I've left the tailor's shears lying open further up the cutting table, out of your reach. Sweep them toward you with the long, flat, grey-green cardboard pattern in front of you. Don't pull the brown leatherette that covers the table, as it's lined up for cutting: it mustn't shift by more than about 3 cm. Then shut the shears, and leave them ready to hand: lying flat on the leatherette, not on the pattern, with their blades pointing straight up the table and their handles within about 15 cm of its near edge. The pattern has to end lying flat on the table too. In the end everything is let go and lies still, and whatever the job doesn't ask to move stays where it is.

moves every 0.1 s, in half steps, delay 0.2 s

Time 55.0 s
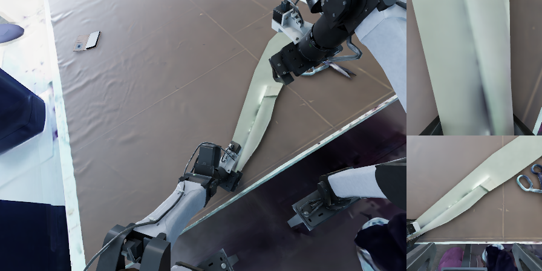C559 R528603342482590539589498546092 L478675306530586542583499444064

L495492515502482496490
L500492509502488496490
L502494505502494496490
L505494504
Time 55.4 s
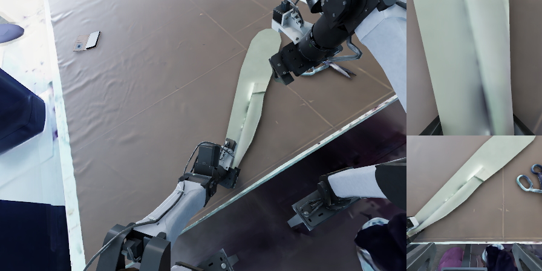C559 R528603342482590539589498546092 L476674309525585546588500452064

L505496502
L504496500
L504496500
L504496500
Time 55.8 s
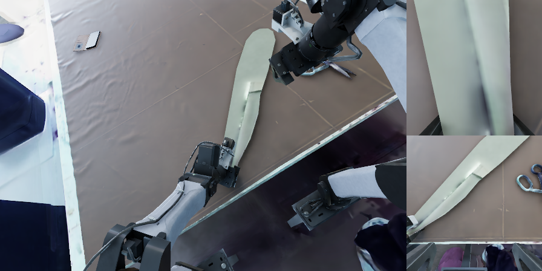C559 R528603342482590539589498546092 L476674309524585547589500455064

L504496500
L504498500
L504498500
L504498500
L504498500
L504498500
R501502507499506502500 L504504500
R503502512496512505500 L504510500
R508506530491526509500 L504510500500502500529
R514510548487540514500 L504510500500502500529
R522514569481560522500 L502502495500502500525
R526516580479572528500 L499500482495502502500
R530522588479584532500 L494482469492504503500
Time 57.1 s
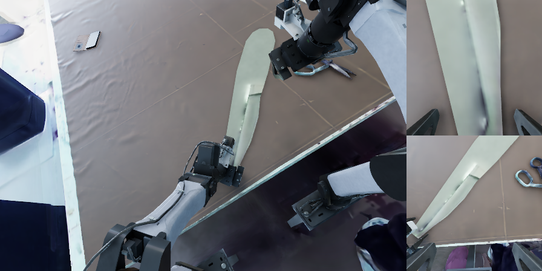C559 R529605346483592537593503536092 L476673311525583550590500456091

R533528592477590536500 L489460460492504503500
R538532592479594537500 L476436450489502504500
R541534595481596537500 L468428440487500505500
R547538591481596537500 L446438430482496505500
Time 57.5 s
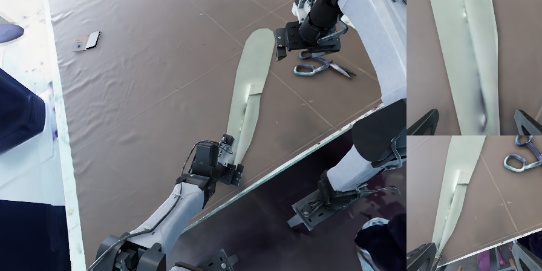C559 R534610359486594531599516496092 L476667311526580554590501456092

R551542591481598537500 L432450421477492507500
R557548587482598536500 L420464416473488507500
R561554584480598535500 L419470413473486506500
R563560579480598535500 L414478413474482504500
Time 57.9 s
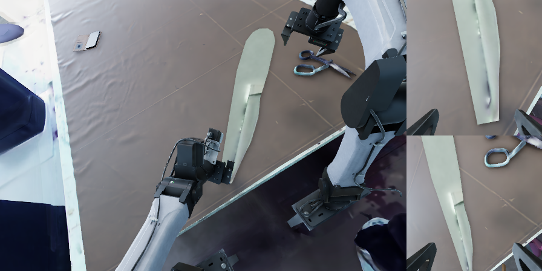C559 R541616374485595527582527449092 L469651309522578559593502463092

R567562576481598533500 L414484413475480502500
R573570568481598533500 L414492418476478500500
R574572564481600533500 L415496420477476498500
R579578558479600532500 L428502426477480496500
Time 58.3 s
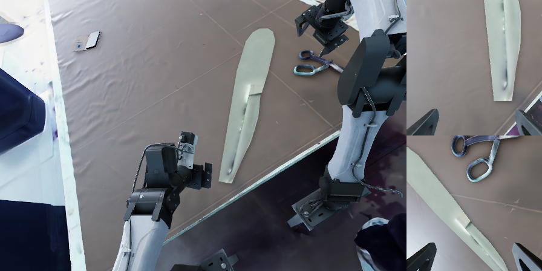C559 R552626387484596524545529415092 L453641302511579561598502479092

R581582554479600532500 L443506433478484495500
R582588546479600532500 L466512443480494495500
R584594538477600531500 L485516451481498494500
R585594530478598530500 L503518460484506493500
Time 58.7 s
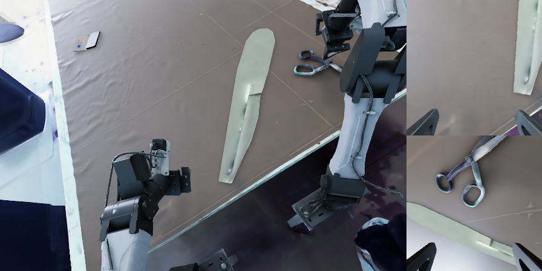C559 R565638398482596522496522403092 L437638296499580560600503498092

R583594526478596530500 L512516464485508493500
R571586517481584529500 L517516468485510493500
R560576512482574525500 L518516469487510494500
R540556505487556520500 L518516469487510494500
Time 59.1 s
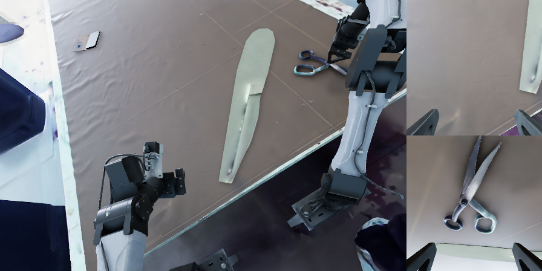C559 R581652404481596522451510414092 L434638295497581558600502501092

R525542503488542517500 L518516469487510494500
R511528500492528512500 L517516472487508494500
R503520497493518510500 L512514477489506495500
R499520493492512507500 L507512484491504496500
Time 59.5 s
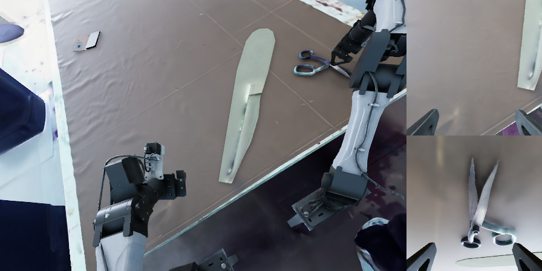C559 R589659406480595523430502429092 L435638293499582557600502499092

R500520491492508507500 L502508490
R500520491492506507500 L500504496
R500520491492506507500
R500518491493504506500
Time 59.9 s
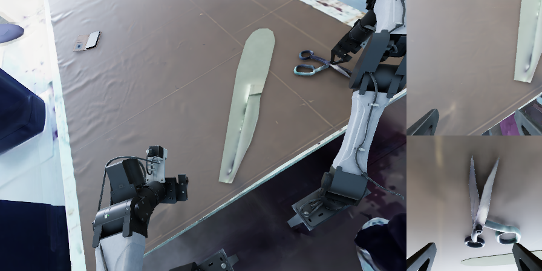C559 R589659407480595524427502432092 L437640291502584554600500496092

R500514489494504504500
R498506490
R498502490
R495502491
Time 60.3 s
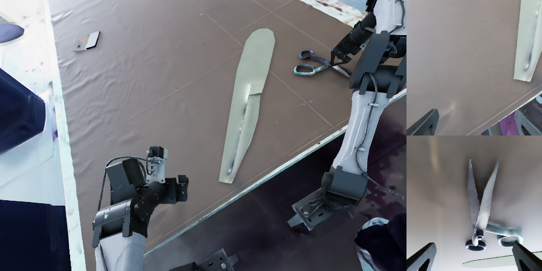C559 R589661407479595523425499434092 L437640290502585553600499496092

R495504491
R496502494
R498502495
hold
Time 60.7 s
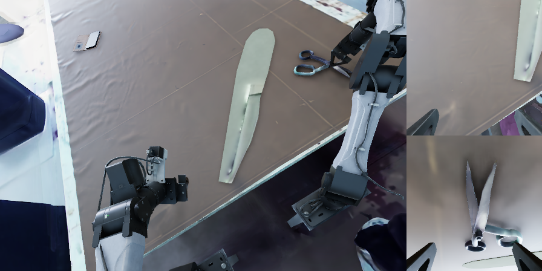C559 R589662406478595522425498434092 L437640290502585553600499496092

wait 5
R500500500
R498504499
R498514499
R500516504503498497500
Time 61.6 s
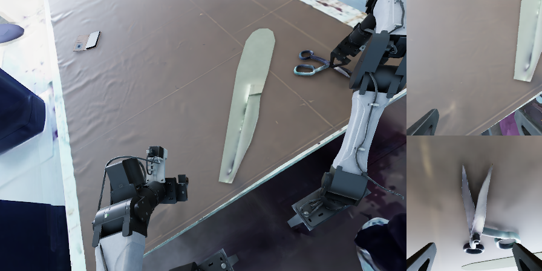C559 R589663405477595520425496434092 L437640290503585553600499496092

R505514513510498493500
R507506523515498491500
R509502524515498491500
R512490532518498490500
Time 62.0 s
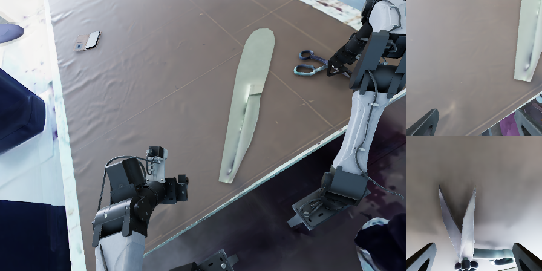C559 R587672401474596514425489435092 L437640290503585553600499496092

R512488532518498490500
R510494526515498491500
R508498521512498492500
R508502521510498492500
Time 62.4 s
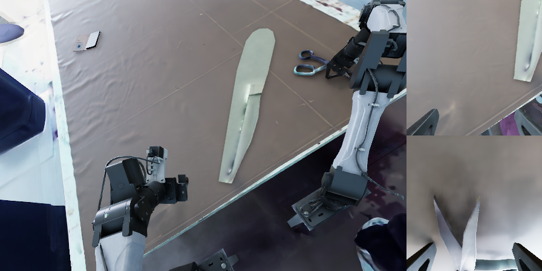C559 R587674402475596516425491434092 L437640290503585553600499496092

R509504519510498493500
R507504519510498493500
R506504516508498493500
R505504513507498494500
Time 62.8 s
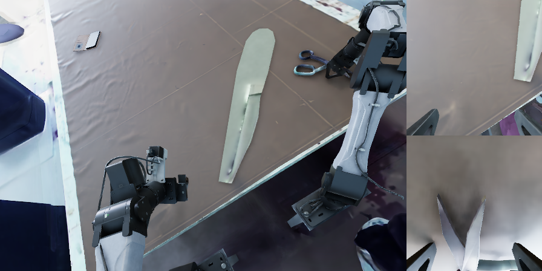C559 R588674403476595518425493434092 L437640290503585553600499496092

R505504513505498494460
R505504513505498494460
R504502511504498495460
R502500510504498495460
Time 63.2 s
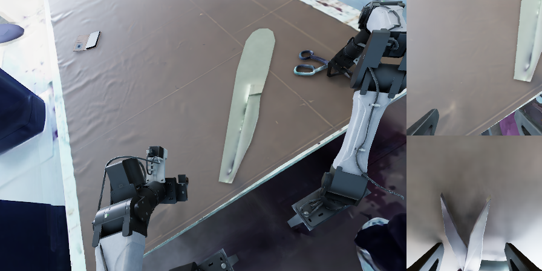C559 R588675403477595519425495434063 L437640290503585553600499496092

R501500507503498497460
R499500502501498498476
R499500502501500498483
R499500502501500498483
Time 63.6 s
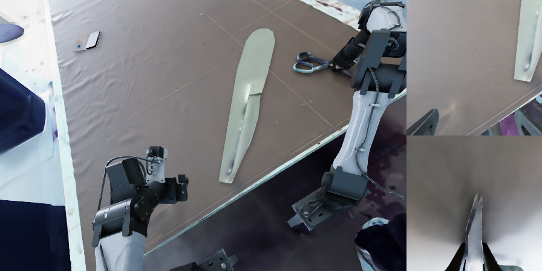C559 R589675404478595520425497434018 L437640290502585553600499496092

R499500502500500500483
hold
hold
hold
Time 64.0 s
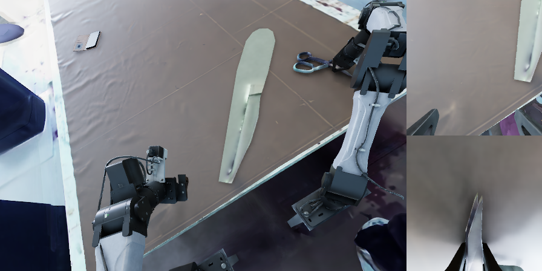C559 R589675404478595521425497434018 L437640291502584553600499496092

hold
R499496502
R497492501500498500490
R492484499500494500490
R486476498500490500490
R469468491500478500490
R453460483500464500490
R430454471499444502490
R408448461499428502490
R391446451498414505490
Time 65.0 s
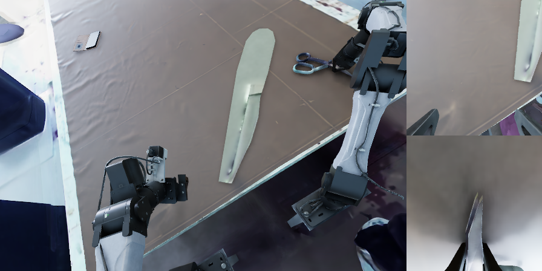C559 R588675404479596520429499429018 L437640291502584553600499496092

R387446449499408506490
R399444452501406507490
R406446451503408508490
R417442451505408509490
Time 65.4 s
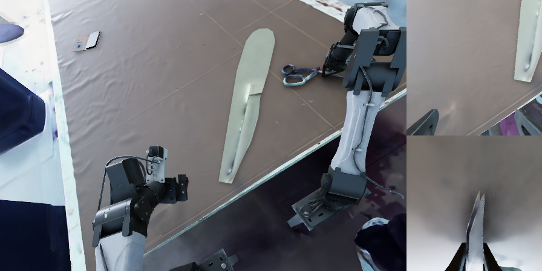C559 R574675398474596507461496408018 L437640291502584553600499496092

R419444446505408509490
R427440447505408509490
R434442446506410507490
R442442448504410506490
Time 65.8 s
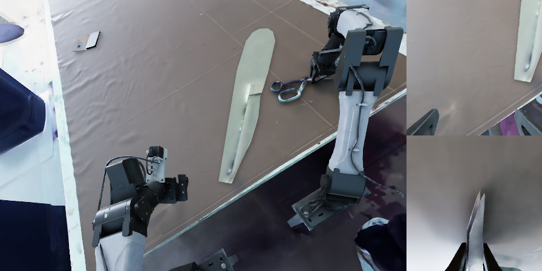C559 R562675391472596494504495400018 L437640291502584553600499496092

R448442446504410506490
R454444446502410505490
R458446446500408504490
R463448446498408504490
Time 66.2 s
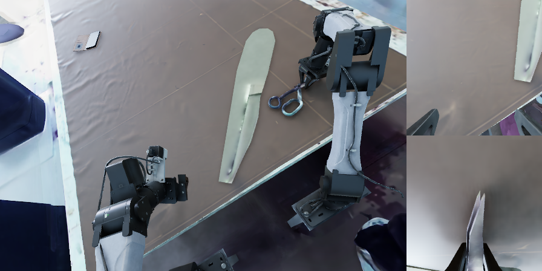C559 R553674385476596484546496411018 L437640291502584553600499496092

R467450446498408504490
R474450446497410503490
R479450449497410503490
R486450459495408502490
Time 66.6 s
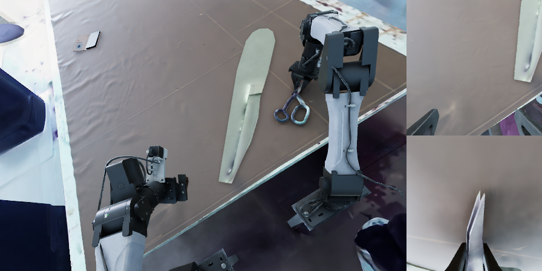C559 R548674380484596476579498439018 L437640291502584553600499496092

R491452461496408500490
R496454465494408499490
R499456469494408499490
R501460470493410497490
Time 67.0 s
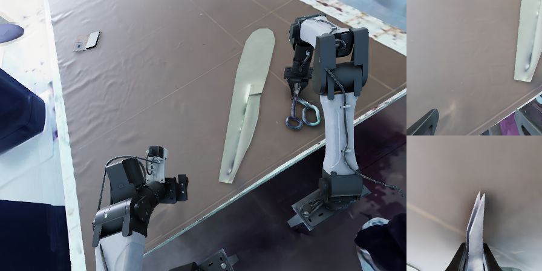C559 R545675376494596472597499477018 L437640291502584553600499496092

R504464471493412497490
R506472472494424495490
R506478476495436496490
R506486481495456496490
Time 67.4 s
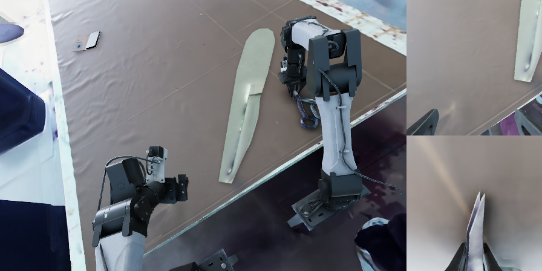C559 R545675375505596472598500518018 L437640291502584553600499496092

R505492485495472496490
R504494486495482496490
R504496486497488497490
R504496486497492497490
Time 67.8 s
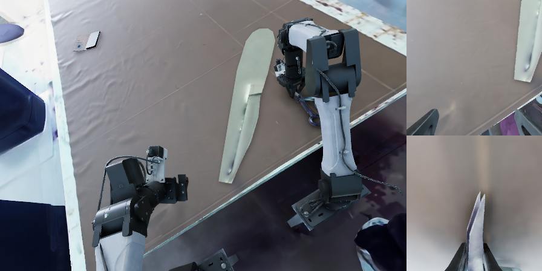C559 R546675374511596473593500537018 L437640291502584553600499496092

R504496486497494497490
R504496486495494496490
R504496486495494496490
R504496486495494496490
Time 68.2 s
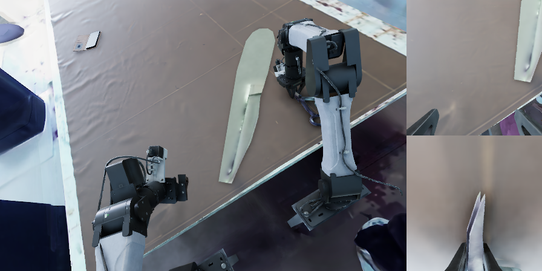C559 R546675374511596474592500539018 L437640291502584553600499496092

R504496486495496496490
R503496488495496498490
R503496488495498498490
R505496489
R505498489
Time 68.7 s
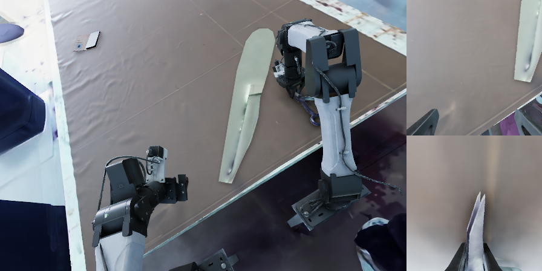C559 R546675374513596475591499541018 L437640291502584553600499496092

R505498489
R505498489
R505496489
R505496489
R505498489
R505498489
R502498490
R502498490
R500496496
R498498504
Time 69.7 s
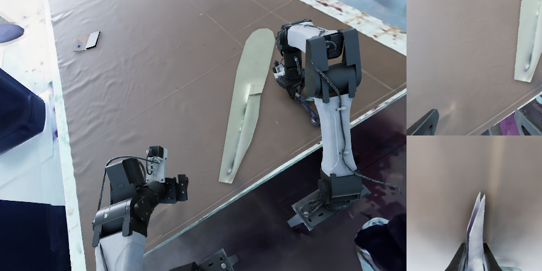C559 R546675372514595473591499542018 L437640291502584553600499496092

R497498507
R496498509
R497498512
R497498512
